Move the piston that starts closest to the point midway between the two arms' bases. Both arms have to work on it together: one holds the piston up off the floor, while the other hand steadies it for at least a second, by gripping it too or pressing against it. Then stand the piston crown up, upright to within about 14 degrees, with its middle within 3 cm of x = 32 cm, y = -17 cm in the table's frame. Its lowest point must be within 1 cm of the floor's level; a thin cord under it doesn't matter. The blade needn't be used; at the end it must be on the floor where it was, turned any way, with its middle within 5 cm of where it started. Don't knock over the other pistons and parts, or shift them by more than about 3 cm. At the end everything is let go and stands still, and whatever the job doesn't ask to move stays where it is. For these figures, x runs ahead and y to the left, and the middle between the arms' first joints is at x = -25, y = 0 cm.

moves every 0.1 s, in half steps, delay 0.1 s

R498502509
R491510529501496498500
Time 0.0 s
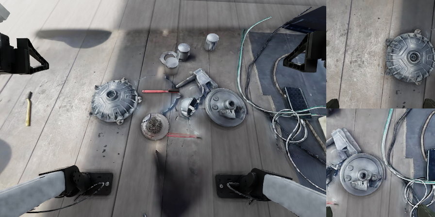C566 R577567308499588547600502498092 L415569309500591542600499501092

R479522558504490498500
R460538590506484500500
R442556608503482500500
R420572618503480500500
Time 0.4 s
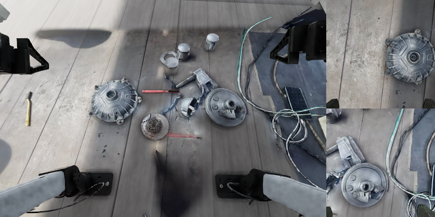C566 R572571319496586550600501507092 L415569309500591542600499501092

R397584620504478498500
R377596613506478500500
R359604600506476500500
R348612583504478501500
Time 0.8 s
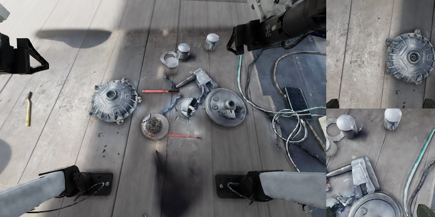C566 R552584341487583554597500524092 L415569309500591542600499501092

R343614560504478501500
R347610540504482501500
R361600521502484501500
R383586508502488501500
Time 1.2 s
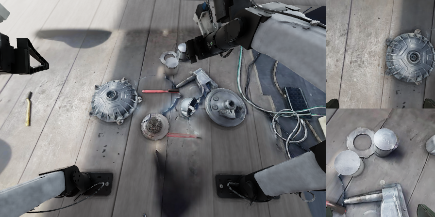C566 R524603352476580555591499540092 L415569309500591542600499501092

R412568501502492501500
R446546498
R477526502
R496512505
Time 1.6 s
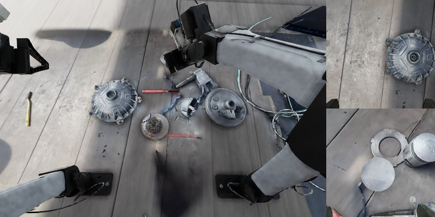C566 R509613352472580553588500547092 L415569309500591542600499501092

R503506505
R502506504
R502506504
R502506504
R500506503
R500506503
R500508503
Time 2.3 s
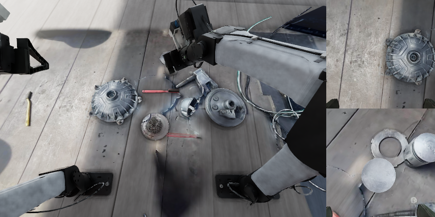C566 R509613352472580554589499546092 L415569309500591542600499501092

R500506503
R500506503
R500506503
R500506503
R500506503
R495528515
R492550525
R491568529
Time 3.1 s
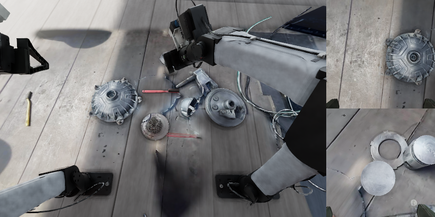C566 R508614354472579555589499546092 L415569309500591542600499501092

R492566528
R492550525
R493524518
R492512519
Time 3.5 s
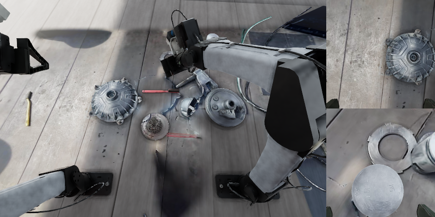C566 R507626356473581553589499546092 L415569309500591542600499501092

R489506525
R489508525
R491506526
R489494528507500504500
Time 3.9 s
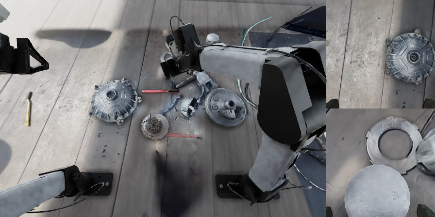C566 R506631357474582551589500546092 L415569309500591542600499501092

R487488531507500504500
R487490528507500504500
R487494528507500504500
R489492522506500502500
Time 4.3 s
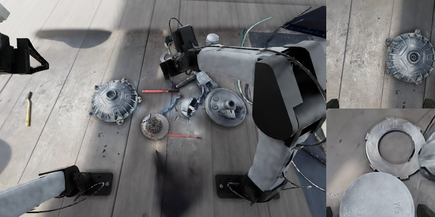C566 R505633359474581552589499546092 L415569309500591542600499501092

R492486519
R492480519506500502500
R492478519506500502500
R493480518506500502500
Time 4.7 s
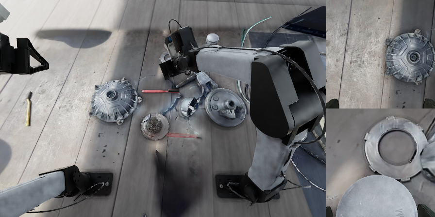C566 R505634360474581552589499546092 L415569309500591542600499501092

R493480518506500502500
R493482518
R493482518
R493482518
R493482518
R493482518
R495486512
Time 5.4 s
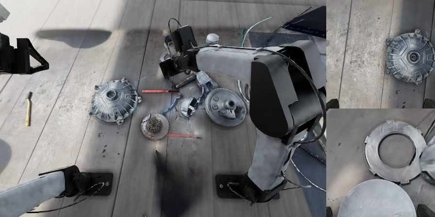C566 R505633361473580553589499546092 L415569309500591542600499501092

R498492506
R499498502
R499498502
R500498503
R500498503
R499498502
R499498502
R500498503
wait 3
R499498502500500500460
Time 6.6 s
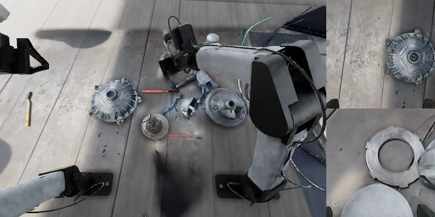C566 R504632362473580554589499546092 L415569309500591542600499501092

R500498503500500500460
R499498502500500500460
R498500499500500500460
R500500500500500500460
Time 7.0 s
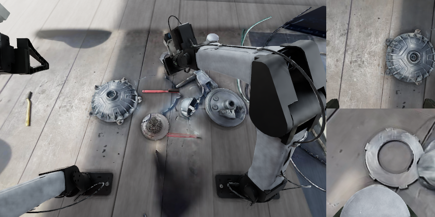C566 R504631362473580554589499546057 L415569309500591542600499501092

R500500500500500500460
R500478500
R498456499
R499426502 L510506513
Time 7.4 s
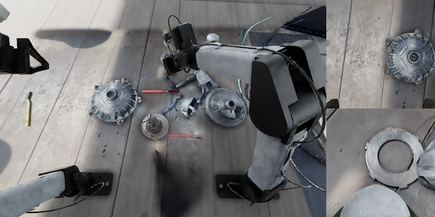C566 R504631361473580553589499546057 L415569309500591542600499501092

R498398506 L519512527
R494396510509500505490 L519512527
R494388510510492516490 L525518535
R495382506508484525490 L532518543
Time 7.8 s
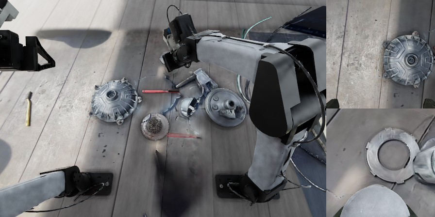C566 R504626361475583550589499546057 L418570313501591542600499501092

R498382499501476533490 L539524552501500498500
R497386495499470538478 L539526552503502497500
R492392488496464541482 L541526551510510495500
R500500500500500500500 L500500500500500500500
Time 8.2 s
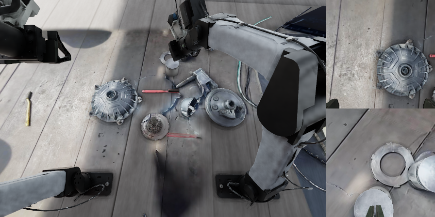C566 R506615363462580546585511551002 L424574322502590545600498498092

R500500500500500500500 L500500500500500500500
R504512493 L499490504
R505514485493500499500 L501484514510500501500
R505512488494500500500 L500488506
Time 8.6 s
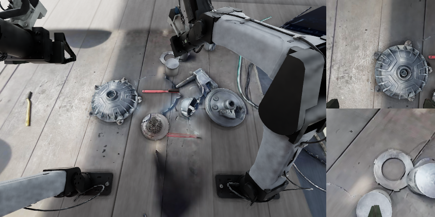C566 R506612365459579547584512553000 L425576322503590543600498497092

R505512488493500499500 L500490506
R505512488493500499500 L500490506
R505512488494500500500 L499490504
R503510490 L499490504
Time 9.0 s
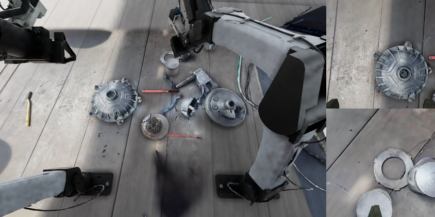C566 R506612365459579546584512553000 L425576322503590544600498497092

R503510490 L499490504
R503510490494500500540 L499490504
R503510490494500500540 L499490504
R503510490494500500540 L500490506
R503510490494500500540 L500490503
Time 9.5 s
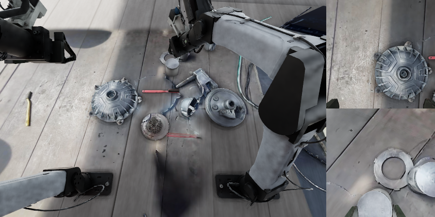C566 R506612365459579546584512553042 L425576322503590544600498497092

R503510490494500500540 L500492503
R503510490494500500525 L500492503
R502508491496500502510 L500492503
R501508493 L500492503
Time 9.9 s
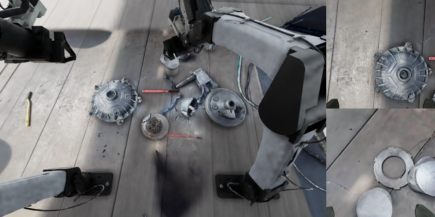C566 R506613364460579546584512553089 L425576323503590544600498497092

R502508494 L499492502
R501504496 L499492502
R501504496 L502492501
R500518484500504497500 L502492501
R501534474502508491500 L499492502
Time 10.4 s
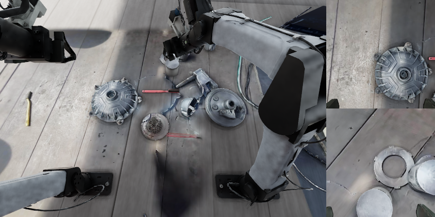C566 R506614364460580545584513553091 L425576323503589545600498497092

R502546470506512487500 L499492502
R498536475513514485500 L500492500
R496522486515514486500 L502492501
R501508498515512489500 L502492501
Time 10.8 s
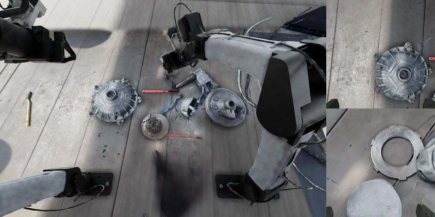C566 R506627359467583545587508550091 L425576323503589545600498497092

R503498508515510492500 L499492502
R505494507512508495500 L499492502
R500500503508506497500 L500492500
R499504502507504498500 L502492501
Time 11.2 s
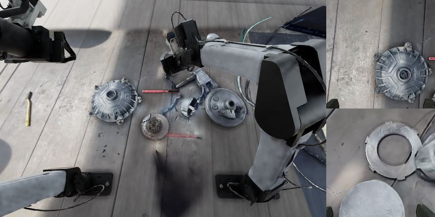C566 R506630360471582550589503546091 L425576323503589545600498497092

R496508502 L502492501
R497514500 L499492502
R497518497 L499492502
R497524497 L499492502
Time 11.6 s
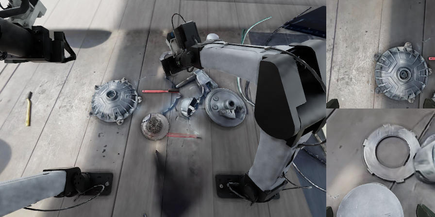C566 R506630361471580553589502546091 L425576323503589545600498497092

R497528497 L502492501
R498524496 L502492501
R497516495 L500492500
R498510496 L499492502
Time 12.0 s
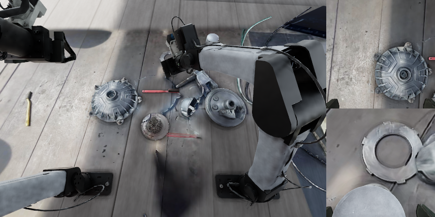C566 R506632361472580552589502546091 L425576323503589545600498497092

R497510497 L499492502
R497510497 L500492500
R497510497 L502492501
R498510496 L502492501
R498510496 L499492502
R498510496 L499492502
R497508497 L499492502
